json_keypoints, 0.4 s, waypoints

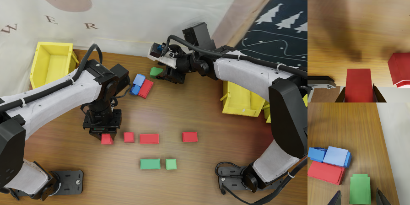R 353 -39 54, 16 69 -71, 97 -23 -1, 44. L 133 132 55, -49 0 -87, 0 -100 0, 31. Camera 49 -2 728, 27 -2 -96, -2 -100 1
{"right": {"points": [333.5, -121.4, 139.5, 321.5, -31.6, 54.5, 383.9, -46.6, 54.0]}, "left": {"points": [191.2, 132.2, 160.2, 132.6, 106.3, 55.5, 132.8, 157.8, 55.3]}}

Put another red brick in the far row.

{"right": {"points": [336.8, -119.8, 117.5, 324.5, -30.9, 31.6, 387.5, -45.4, 31.8]}, "left": {"points": [196.4, 127.4, 141.8, 135.8, 120.6, 38.0, 136.6, 140.6, 38.2]}}
